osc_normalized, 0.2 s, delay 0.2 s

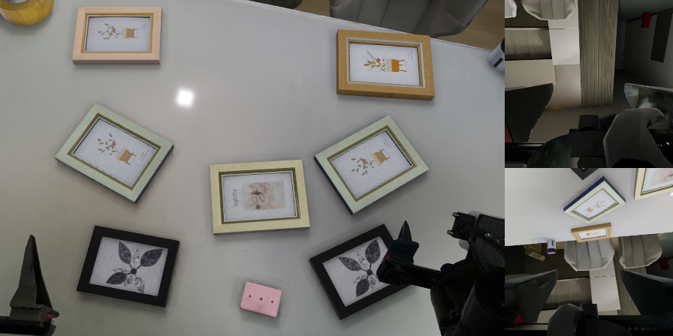R 288 -269 254, 81 -10 -57, 18 98 9, 84. L 247 240 343, 100 -4 -8, 4 100 1, 84. Camera 153 -13 846, 35 -3 -94, 2 -100 4

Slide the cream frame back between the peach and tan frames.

[0.070, 0.124, -0.094, 0.016, 0.090, 0.045, -1.00, 0.000, 0.000, 0.000, 0.000, 0.000, 0.000, -1.00]
